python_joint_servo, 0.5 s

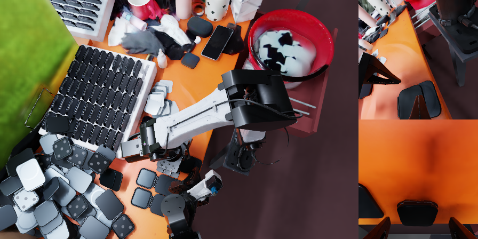R joints 31 99 55 -60 -8 31, 178 -85 30, -27 0 -96, -1 -100 0, 78. L joints -51 83 10 39 31 51, 122 -65 51, 5 -87 -48, -86 21 -47, 0. Camera 146 7 770, 11 -28 -96, -93 -36 0
right.servo_j([0.543, 1.726, 0.958, -1.041, -0.140, 0.533])
right.gripper.move(0.078)
left.servo_j([-0.883, 1.453, 0.176, 0.674, 0.542, 0.896])
left.gripper.move(0.000)

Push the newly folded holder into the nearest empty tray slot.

right.servo_j([0.550, 1.750, 0.926, -0.953, -0.137, 0.541])
right.gripper.move(0.079)
left.servo_j([-0.788, 1.382, 0.185, 0.529, 0.615, 0.969])
